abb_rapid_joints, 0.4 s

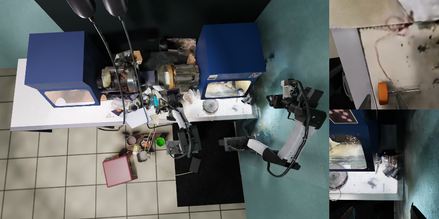R joints -20 75 102 -86 -10 -16, 261 -267 350, 55 0 -83, 0 -100 0, 59. L joints 11 93 48 -46 -10 -68, 234 290 26, -5 18 -98, 98 -17 -8, 25. Camera 74 336 1190, 18 -1 -98, -6 -100 0
T_ROB_R: MoveAbsJ [-19.6,74.8,102.3,-85.9,-10.3,-16.1], vmax, fine, tool0;
T_ROB_R: g_MoveTo 59.0;
T_ROB_L: MoveAbsJ [11.4,93.3,48.1,-46.1,-10.3,-67.8], vmax, fine, tool0;
T_ROB_L: g_MoveTo 25.1;

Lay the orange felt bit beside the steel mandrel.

T_ROB_R: MoveAbsJ [-19.6,74.8,102.4,-86.0,-10.2,-16.1], vmax, fine, tool0;
T_ROB_R: g_MoveTo 60.3;
T_ROB_L: g_MoveTo 0.0;
